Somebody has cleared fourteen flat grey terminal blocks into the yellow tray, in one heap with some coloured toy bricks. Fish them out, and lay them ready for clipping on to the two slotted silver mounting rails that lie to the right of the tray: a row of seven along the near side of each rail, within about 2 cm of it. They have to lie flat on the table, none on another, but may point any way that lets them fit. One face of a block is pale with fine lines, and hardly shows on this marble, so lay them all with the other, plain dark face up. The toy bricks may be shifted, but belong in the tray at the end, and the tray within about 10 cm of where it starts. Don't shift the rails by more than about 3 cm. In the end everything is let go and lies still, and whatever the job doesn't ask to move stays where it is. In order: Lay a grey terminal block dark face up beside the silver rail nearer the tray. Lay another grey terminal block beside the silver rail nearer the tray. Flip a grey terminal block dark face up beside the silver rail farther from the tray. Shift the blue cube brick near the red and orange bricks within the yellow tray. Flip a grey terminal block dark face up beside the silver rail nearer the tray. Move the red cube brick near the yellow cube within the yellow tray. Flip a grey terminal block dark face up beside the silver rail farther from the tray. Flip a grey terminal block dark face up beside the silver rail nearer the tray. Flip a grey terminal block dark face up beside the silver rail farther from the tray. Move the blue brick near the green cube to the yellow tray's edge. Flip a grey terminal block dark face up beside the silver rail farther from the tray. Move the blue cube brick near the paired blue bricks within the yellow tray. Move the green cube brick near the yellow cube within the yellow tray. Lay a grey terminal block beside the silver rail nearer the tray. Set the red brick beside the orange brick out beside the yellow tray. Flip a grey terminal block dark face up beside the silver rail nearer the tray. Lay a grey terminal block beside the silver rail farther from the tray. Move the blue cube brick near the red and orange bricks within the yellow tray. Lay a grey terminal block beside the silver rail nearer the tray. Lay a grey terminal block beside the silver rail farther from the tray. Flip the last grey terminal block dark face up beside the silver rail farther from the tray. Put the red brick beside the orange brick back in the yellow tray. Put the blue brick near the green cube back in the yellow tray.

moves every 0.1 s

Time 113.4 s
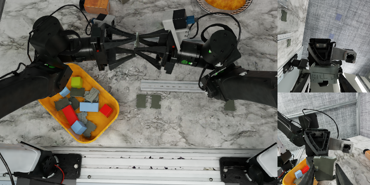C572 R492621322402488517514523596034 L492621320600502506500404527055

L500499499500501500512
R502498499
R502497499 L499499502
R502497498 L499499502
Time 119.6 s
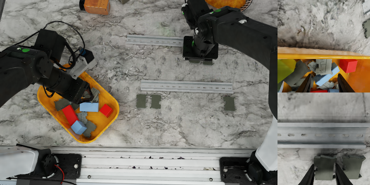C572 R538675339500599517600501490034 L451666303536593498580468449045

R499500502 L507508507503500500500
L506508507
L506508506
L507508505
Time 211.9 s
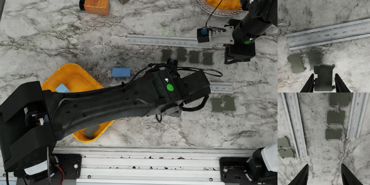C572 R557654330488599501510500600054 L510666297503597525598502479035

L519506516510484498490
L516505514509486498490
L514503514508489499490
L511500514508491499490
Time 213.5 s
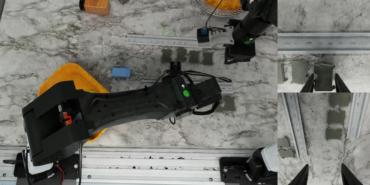C572 R557654329488599501510500600054 L516673299501595531600501495035

L500499507504499501490
L500499504
L501498502
L502497501
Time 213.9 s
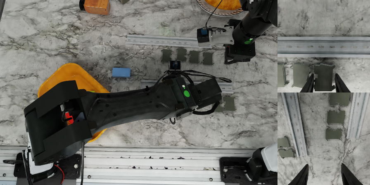C572 R557654329488599501510500600054 L516673301499594534600503495035

L503497501
L502498500
hold
hold
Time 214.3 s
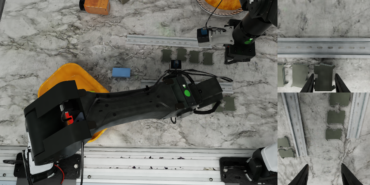C572 R557654329488599501510500600054 L516672301500594534600502495035

hold
L500503499
L500505498
L500509498
L499512497
L498512497
L496511497
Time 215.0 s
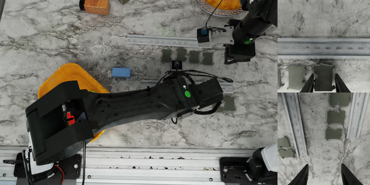C572 R557654329488599501510500600054 L518673301501594535600501495035

L495509497498500501514
L495508497498500501507
L494508497
L495505497
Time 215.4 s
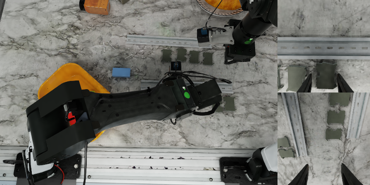C572 R557654329488599501510500600054 L517675301500594535600501495042

L497503498
L498502498
L498502498
L499495497
L499488495
L499474493
L499460492
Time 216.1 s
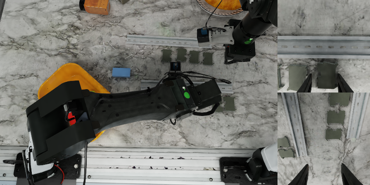C572 R557654330488599501510500600054 L516674300499594533600503496042

L495455490
L493451491
L479456492499505500529
L468461492497510502529
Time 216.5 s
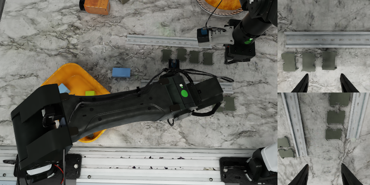C572 R557654330488599501510500600054 L513664297500595532600502494062

L468471494496511504516
L463476495495514506500
L461479497494516506500
L461482496494516506500
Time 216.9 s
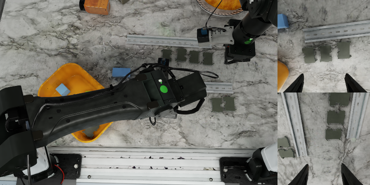C572 R557654330488599501510500600054 L502659295498597526598507482070

L460480496494517505500
L460481496493518505500
L462484496494517505500
L460486495493518506500
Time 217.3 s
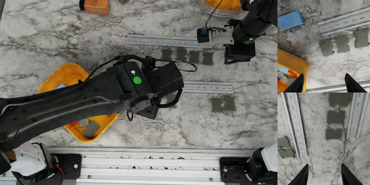C572 R557654330488599501510500600054 L490656294496598519594510468070

L458489494493519506500
L461490494494518505500
L459490494493518505500
L459490494493520505500
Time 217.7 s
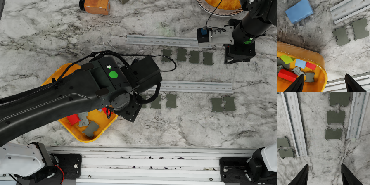C572 R557654330488599501510500600054 L477655292493599512588512453070

L462491495494518505500
L459491494493519506500
L458491493493520506500
L461492493493518505500
